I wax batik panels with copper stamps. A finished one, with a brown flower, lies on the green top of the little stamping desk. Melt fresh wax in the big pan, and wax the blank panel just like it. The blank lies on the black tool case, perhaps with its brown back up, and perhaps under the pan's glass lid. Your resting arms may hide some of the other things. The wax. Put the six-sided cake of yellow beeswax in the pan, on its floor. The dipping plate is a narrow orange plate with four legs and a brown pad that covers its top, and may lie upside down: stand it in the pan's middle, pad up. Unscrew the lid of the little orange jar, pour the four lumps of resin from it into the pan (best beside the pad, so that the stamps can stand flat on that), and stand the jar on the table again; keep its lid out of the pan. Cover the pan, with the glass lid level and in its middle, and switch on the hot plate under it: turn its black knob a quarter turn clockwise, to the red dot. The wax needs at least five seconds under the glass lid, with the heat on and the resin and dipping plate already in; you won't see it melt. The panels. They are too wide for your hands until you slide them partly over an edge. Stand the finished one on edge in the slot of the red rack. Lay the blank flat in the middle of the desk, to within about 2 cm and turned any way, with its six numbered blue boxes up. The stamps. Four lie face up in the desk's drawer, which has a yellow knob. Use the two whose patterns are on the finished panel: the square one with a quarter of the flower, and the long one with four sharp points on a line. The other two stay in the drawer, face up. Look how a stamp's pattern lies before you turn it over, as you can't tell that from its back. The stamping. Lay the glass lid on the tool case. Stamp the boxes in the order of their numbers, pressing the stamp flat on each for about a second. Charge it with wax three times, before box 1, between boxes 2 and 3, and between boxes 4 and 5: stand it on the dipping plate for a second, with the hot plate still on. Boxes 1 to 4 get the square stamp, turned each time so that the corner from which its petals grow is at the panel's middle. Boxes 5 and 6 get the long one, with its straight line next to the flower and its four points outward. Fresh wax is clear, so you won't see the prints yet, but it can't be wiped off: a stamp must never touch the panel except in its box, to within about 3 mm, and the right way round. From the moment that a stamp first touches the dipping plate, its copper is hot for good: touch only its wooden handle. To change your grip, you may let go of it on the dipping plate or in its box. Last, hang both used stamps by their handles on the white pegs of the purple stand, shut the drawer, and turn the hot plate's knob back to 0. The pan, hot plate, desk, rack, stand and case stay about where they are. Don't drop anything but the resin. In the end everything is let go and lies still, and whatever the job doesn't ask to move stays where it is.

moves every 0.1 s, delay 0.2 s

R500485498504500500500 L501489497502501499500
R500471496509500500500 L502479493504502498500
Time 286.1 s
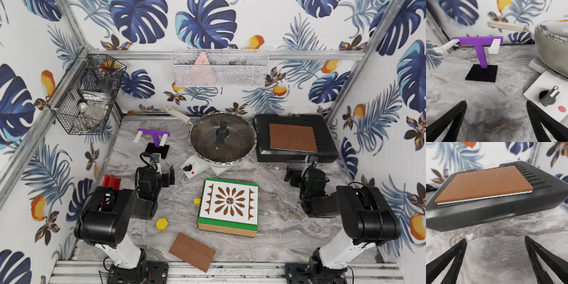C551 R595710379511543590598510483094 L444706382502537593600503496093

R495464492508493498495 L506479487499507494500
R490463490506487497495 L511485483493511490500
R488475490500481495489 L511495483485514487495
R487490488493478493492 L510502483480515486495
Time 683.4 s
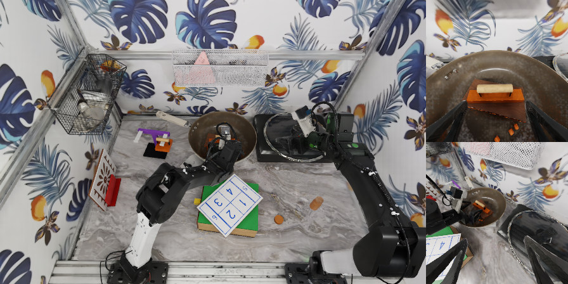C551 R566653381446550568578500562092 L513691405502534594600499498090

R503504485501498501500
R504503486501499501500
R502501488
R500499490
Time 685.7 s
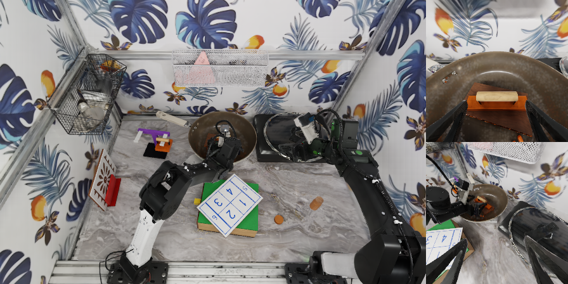C551 R568656376445550567577500563092 L512693410500533594600499500090

L503505511
L502504508499502501500
L503503504
L504502501
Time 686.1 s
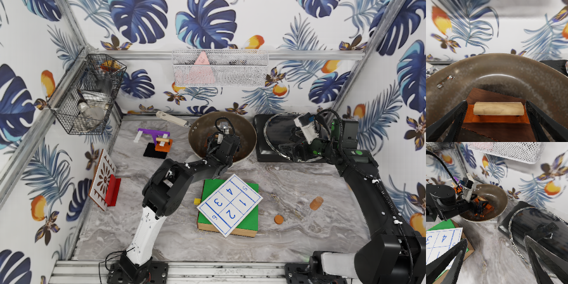C551 R568656376445550567577500563092 L512694414499533594600499501090

L503503499
L503504499
L503504499
L503504499
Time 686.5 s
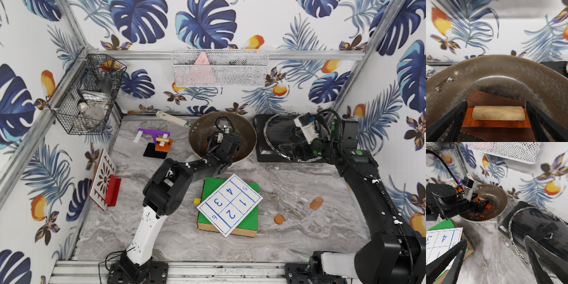C551 R568656376445550567577500563092 L512693415500532595600499501090

L502504498498502501460
L502504499498501500460
L501504499499501500460
L500504499499500500460
L500504499499500500460
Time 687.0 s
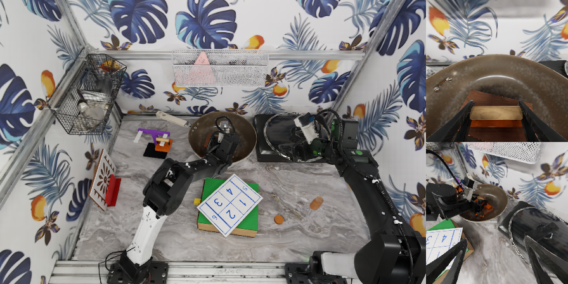C551 R568656376445550567577500563092 L512693415501533594600499500068

L500503499499500500460
L500496499500500499490
L500490499501500498490
L498477497503500498490
L496465496504500497490
L487452492503501498490
L478439488503502498490
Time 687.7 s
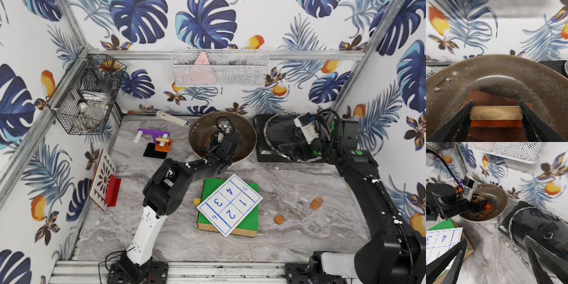C551 R568656376445550567577500563092 L512693415501533594600499499068

L463429484505502497490
L453426483507501497490
L451441483506501497490
L454456483506502498490
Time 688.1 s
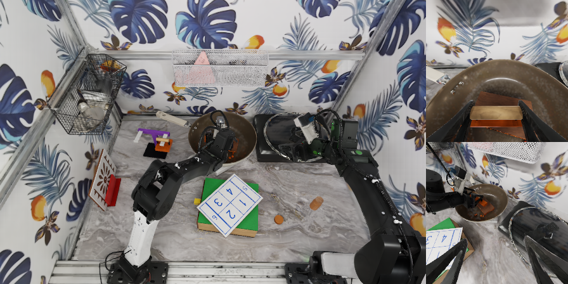C551 R568656376445550567577500563092 L506683412503535594600499497068

L460469482505502499490
L462476482504503499490
L462474483506503498490
L461471483507502497490
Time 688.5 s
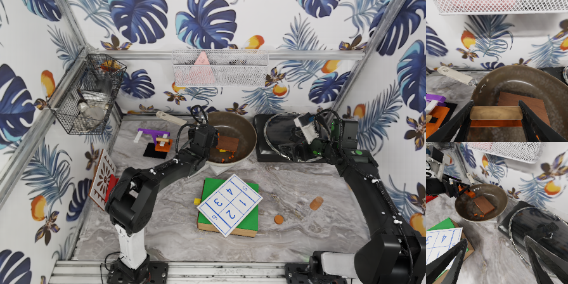C551 R568656376445550567578500563092 L490675407503535594600499497068

L460472483508502497490
L462473483509502497490
L463476484509503498490
L463478484510503498490
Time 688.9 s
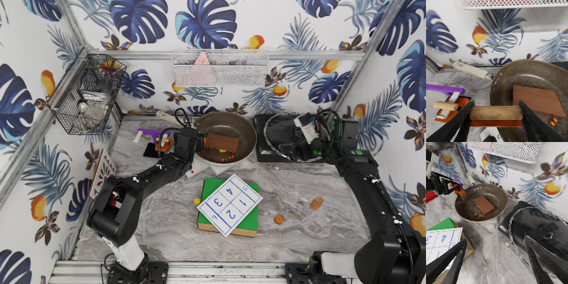C551 R568656376445550567578500563092 L476676402503538593600500497068

L464478485510503498490
L465479485510504498490
L466479486510504499490
L466480485511504499490
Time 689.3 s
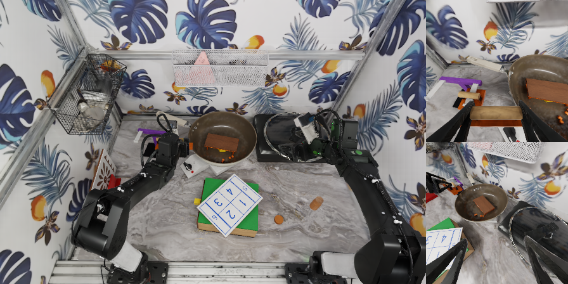C551 R568656376445550567578500563092 L462678397503539592600500497068

L467482485511504499490
L467484486511505500490
L467484487511505500490
L469484487511505501490
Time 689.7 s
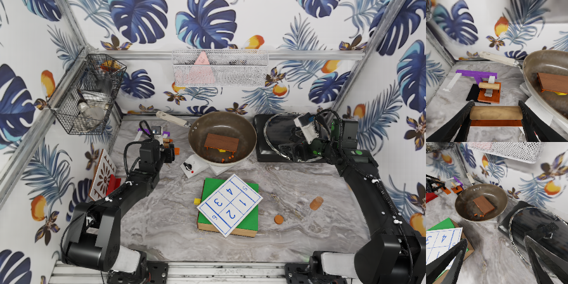C551 R568656376445550567578500563092 L448681393503539592600500497068

L470484487511505501490
L470485488512506502490
L470486488512506502490
L470487489512506503490
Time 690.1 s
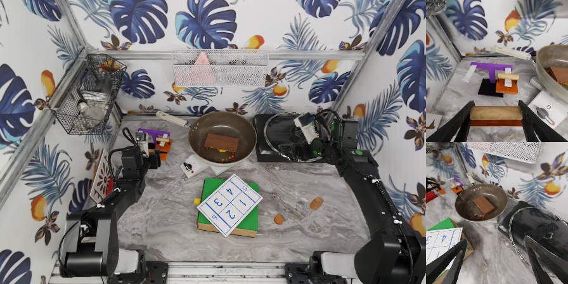C551 R568656376445550567578500563092 L434685388504540592600499496068

L471488490511506503490
L471489491511506504490
L471493499509503504490
L474498505507500503490
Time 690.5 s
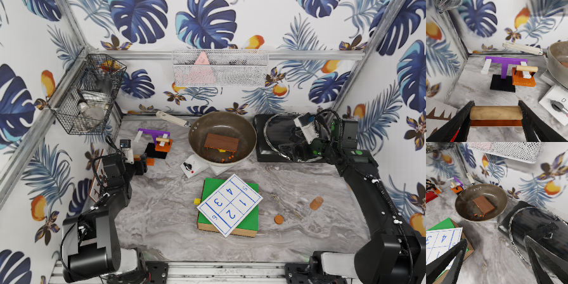C551 R568656376445550567578500563092 L421688384504538592600498497068

L480497509507498503490
L488489516508499504490
L493481521510499505490
L496476524511500505490
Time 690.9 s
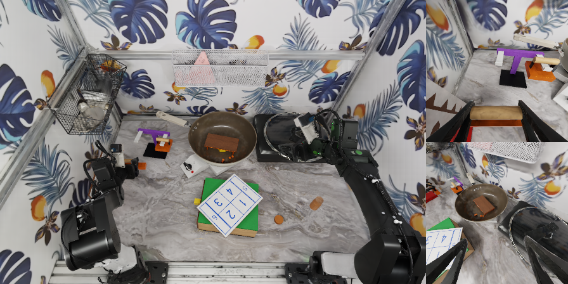C551 R568656376445550567578500563092 L412695384502541591600497499068

L497474523511499505490
L498475520510499504490
L499475515510499504490
L500477514509500504490
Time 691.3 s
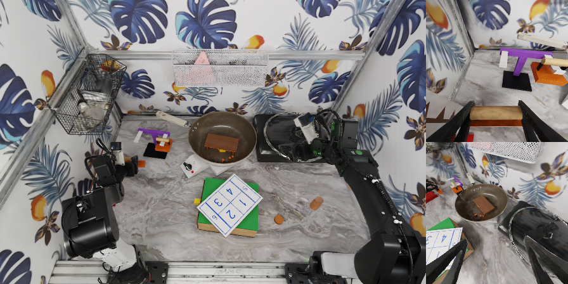C551 R568656376445550567578500563092 L411696388501541591600497500068

L502478513509501503490
L504479515508501503490
L504479515508501503490
L503478513508501503490
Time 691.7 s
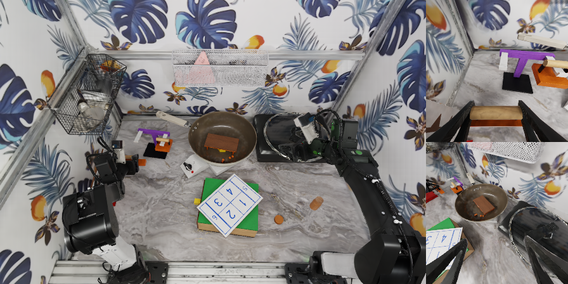C551 R568656376445550567578500563092 L411697390502541591600498499068

L501478510508500503490
L500478508508500503490
L500478508508500503490
L500478508508500503490
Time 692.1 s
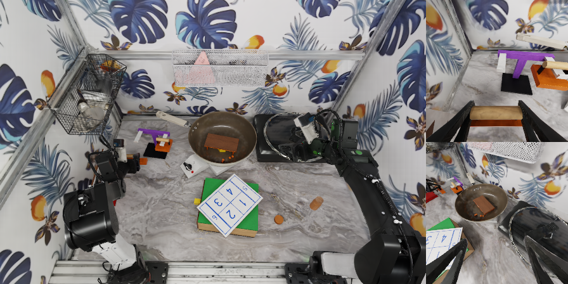C551 R568656376445550567578500563092 L412697392503541591600498498068

L500478508508500503490
L500479507508500502490
L500483505506500502490
L500488502504500501490
L500492501
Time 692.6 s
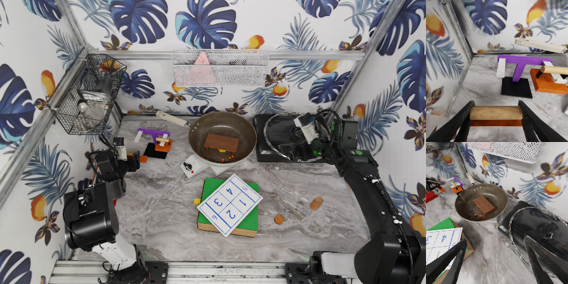C551 R568656376445550567578500563092 L412694393503537593600499497068

L500494500
L500495500
L500496499
L500498499
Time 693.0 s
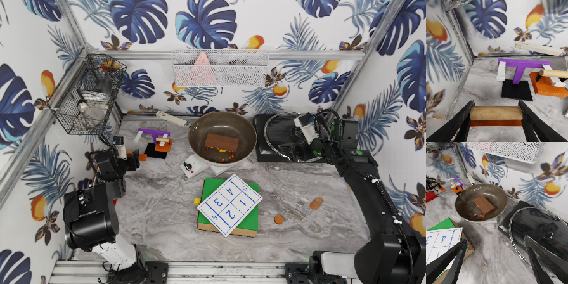C551 R568656376445550567578500563092 L412693394502535594600500497068

hold
hold
L500502500
L500502499
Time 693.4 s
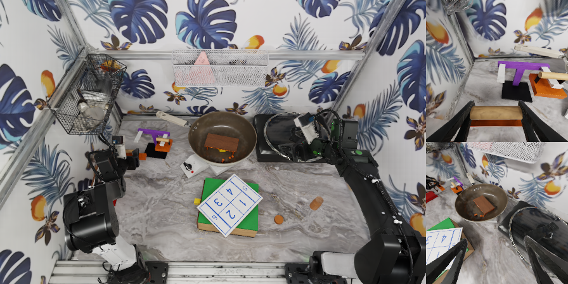C551 R568656376445550567578500563092 L412691394502534594600500498068

L500502500
L500502500
L500502500
L500502500
L500502500
L500509500493498499490
L500516500487497498490
L501507504490498499490
L503498507495500500490
L502499506
L501502506498499500490
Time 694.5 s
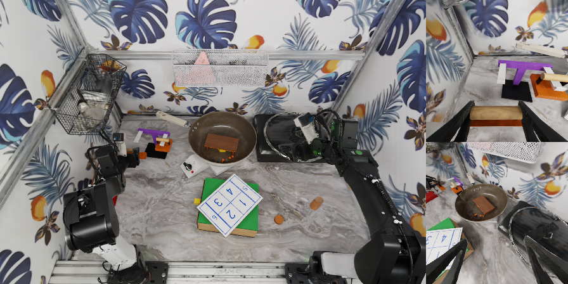C551 R568656376445550567578500563092 L412691396501539592600500499068

L501506507
L501508509497499500490
L501511510497499500490
L501513510496499499490
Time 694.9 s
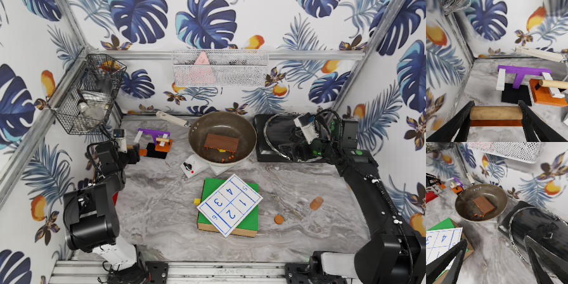C551 R568656376445550567578500563092 L413688398501538593600500498068

L501514507496499499490
L501513507496499499490
L501512507496499499490
L501513506496499499490
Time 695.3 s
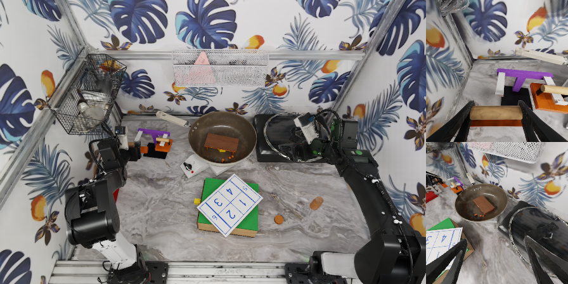C551 R568656376445550567578500563092 L413688401501538593600501498068

L501513505497500499490
L501513504497500499490
L501513503497500499490
L501511503
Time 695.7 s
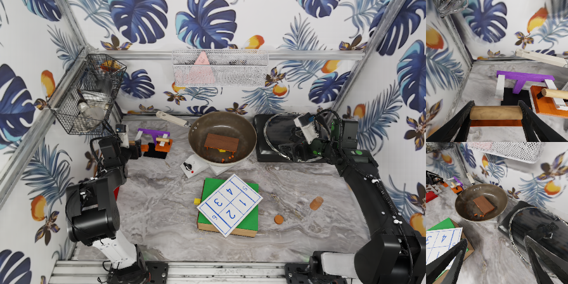C551 R568656376445550567578500563092 L413688403501538592600500499068

L501511502
L501511501
L501511501
L501511501
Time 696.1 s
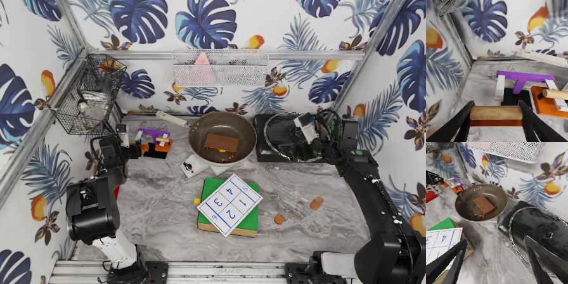C551 R568656376445550567578500563092 L413688404501538592600500498068

L501510501
L500506500
hold
hold
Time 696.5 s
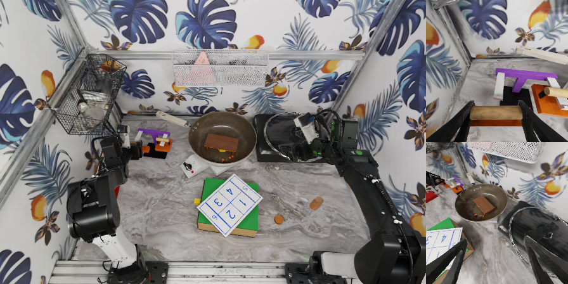C551 R568656376445550567578500563092 L414691404502540592600499498068

hold
L500500502
L500500504
L500500508
L501501510
L502501511
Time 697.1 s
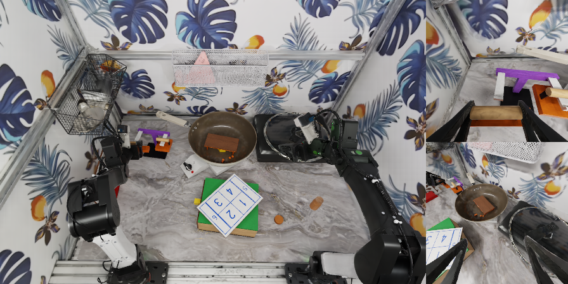C551 R568656376445550567578500563092 L414691405501540592600500499068

L502502511
L502501511
L502502511
L502502511
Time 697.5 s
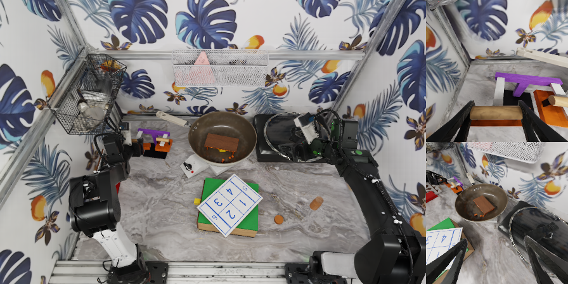C551 R568656376445550567578500563092 L414691408502540592600500498068

L502503511
L501504510
L501505509
L500505505500499500490
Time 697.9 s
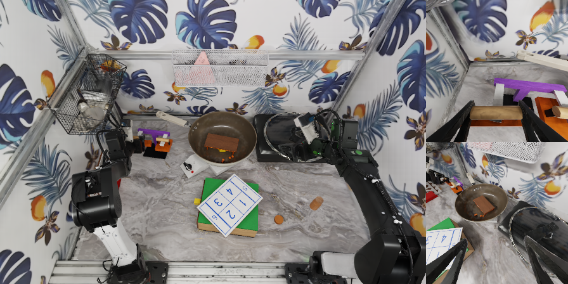C551 R568656376445550567578500563092 L415690412502539592600500498068

L501506505
L501506505
L501504506
L500502505501500500490
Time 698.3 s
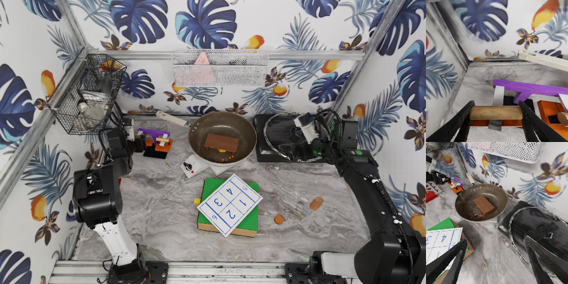C551 R568656376445550567578500563092 L415692414501541591600500499068

L501504504
L501504502
L500504502
L500504501
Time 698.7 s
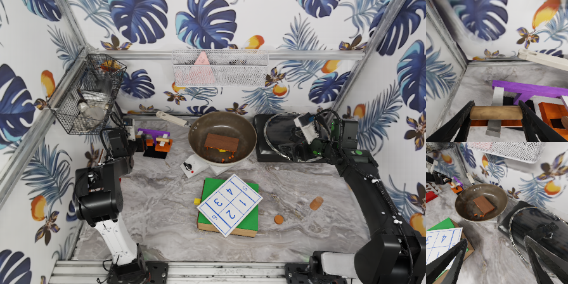C551 R568656376445550567578500563092 L416693415501540592600499499068

L500504500
L500504500
L500504500
L500504500
L500504499
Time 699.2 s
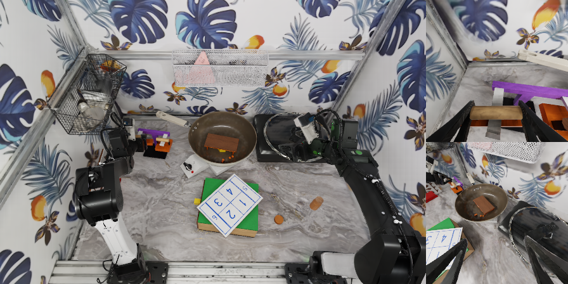C551 R568656376445550567578500563092 L416693416501539592600499499068

L501504499
L501504499
L501504499
L501504499
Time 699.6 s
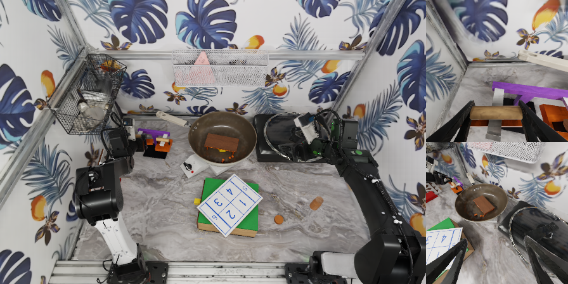C551 R568656376445550567578500563092 L416693416501539592600500499068

L501503499
L501503499498501500527
L501504499498501500527
L501501491497501500524
L502495484497501500500
L502486473498502500500
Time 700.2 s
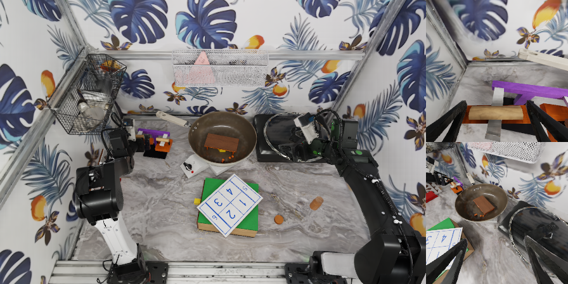C551 R568656376445550567578500563092 L416694416502540592600499499093

L503477463499503500500
L509471461500511501500
L513473462501519502500
L516484463500524503493
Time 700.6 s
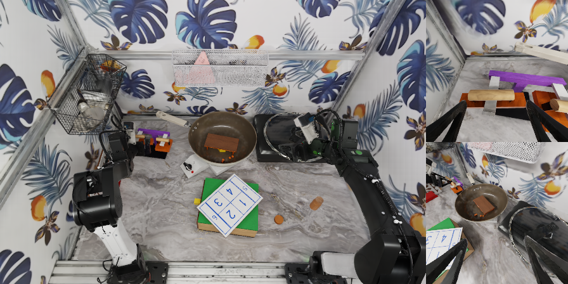C551 R568656376445550567578500563092 L418693409504544590600498497093

L520494463498526503493
L529502463498527503492
L535504463499528503495
L540507463500527503493
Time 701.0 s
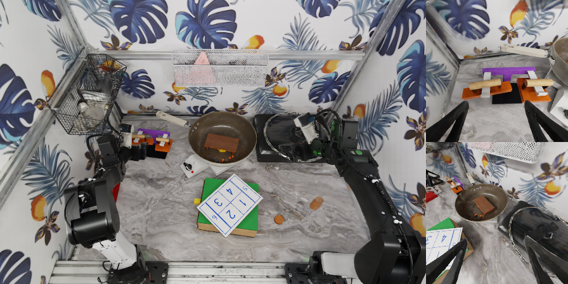C551 R568656376445550567578500563092 L420688400519544588598500479086

L541509465500526503495
L534506471501521502500
L535507474502520502495
L540508474502521501495
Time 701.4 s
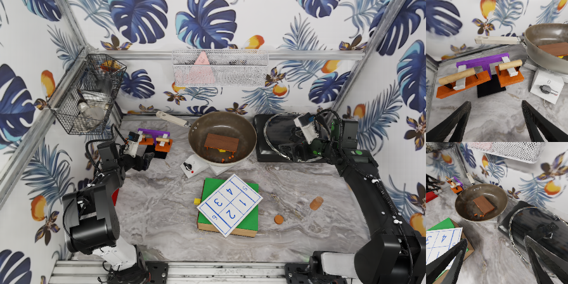C551 R568656376445550567578500563092 L430692391537547580590501457079

L540508476502520501500
L540509476502520501494
L540510477502520500494
L538512477501519500500
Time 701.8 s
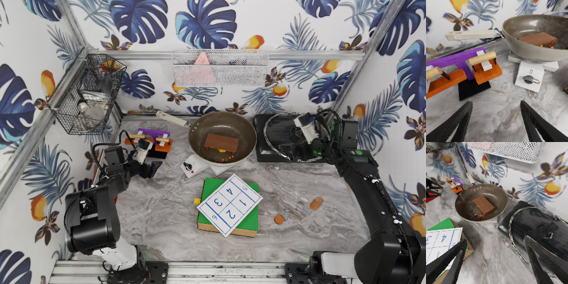C551 R568656376445550567578500563092 L440697386550549572582502442073

L539516477499522499495
L537520477497523498495
L531519479496521498500
L524510492500515498500
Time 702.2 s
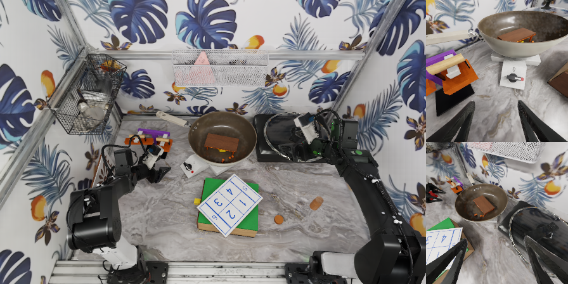C551 R568656376445550567578500563092 L451701381561549562570503429066

L519501505503509499500
L516497512505506499500
L513495514506504499500
L508494513505502499500
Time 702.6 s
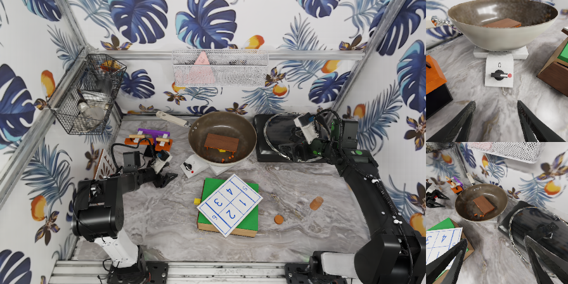C551 R568656376445550567578500563092 L458708379569552551560499420065

L506495508504502499500
L506497505502502499500
L506499502
L507500501500502498500
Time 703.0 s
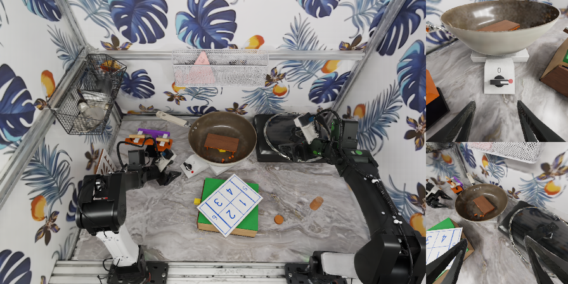C551 R568656376445550567578500563092 L461709381570550550557502418065

L507500500499502498500
L505499500
L503496501
L502495501
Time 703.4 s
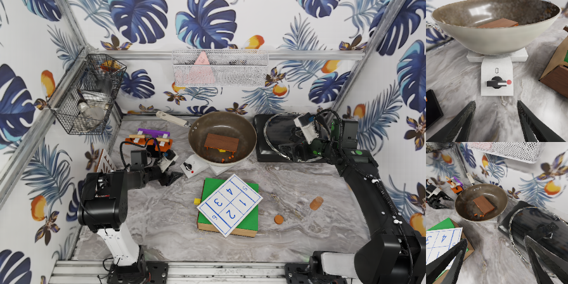C551 R568656376445550567578500563092 L463711381571551548556500417065

L501494501
L501495500
L501495500
L501495501
L501495500
L501496500
L501497499
L501497499
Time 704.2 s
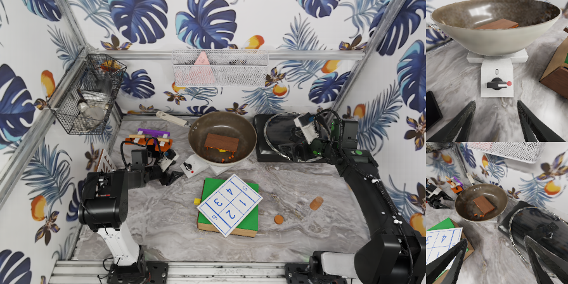C551 R568656376445550567578500563093 L464710382571551548556500417065

L501498499
L500498499
hold
hold
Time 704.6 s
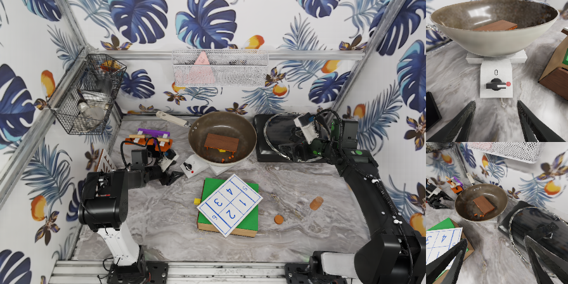C551 R568656376445550567578500563093 L464710381572550548555500417065

L503500506502499501500
L506502513503498501500
L512507517503498501500
L516513520502498501500
L515519518500497502500
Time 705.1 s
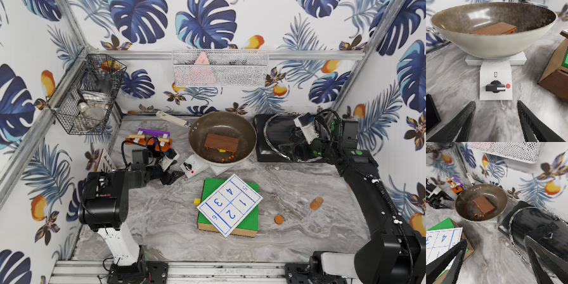C551 R568656376445550567578500563093 L466709382573549548555500416065

L514520517500497502500
L509516513500497502500
L506514510500498502500
L502510507500498502500
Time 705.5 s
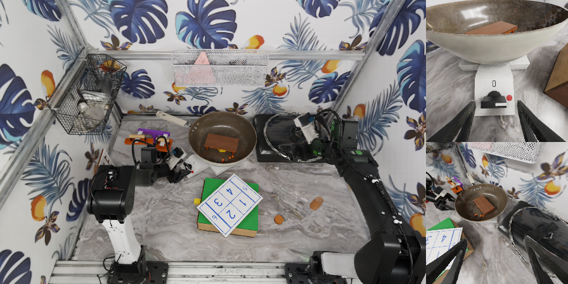C551 R568656376445550567578500563093 L472713386574548547554499416065

L499508506500498502500
L498508505500497502500
L498508504500497502500
L498509504500497502468
